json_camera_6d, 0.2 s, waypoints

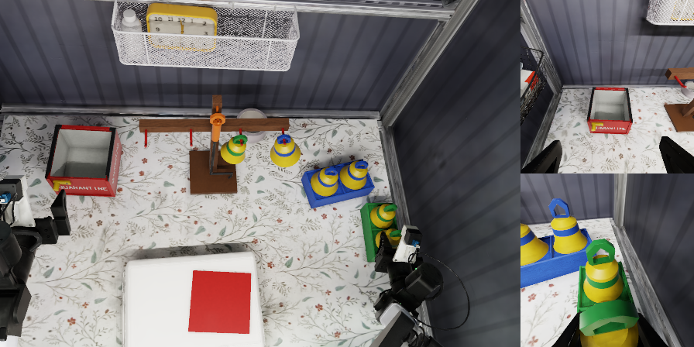R 339 165 1195, 3 -69 72, 99 14 9, 46. L -427 45 889, -9 -70 71, 99 0 13, 92. Camera 1205, 12 -42 -90
{"right": {"position": [0.339, 0.165, 1.195], "rotation": [0.162, -0.708, -0.687, 0.986, 0.139, 0.089], "gripper": 0.046}, "left": {"position": [-0.427, 0.045, 0.889], "rotation": [0.090, -0.716, -0.692, 0.992, 0.000, 0.128], "gripper": 0.092}}

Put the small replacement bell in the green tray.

{"right": {"position": [0.339, 0.167, 1.198], "rotation": [0.144, -0.694, -0.706, 0.989, 0.130, 0.074], "gripper": 0.000}, "left": {"position": [-0.427, 0.045, 0.889], "rotation": [0.090, -0.717, -0.692, 0.992, 0.001, 0.128], "gripper": 0.092}}
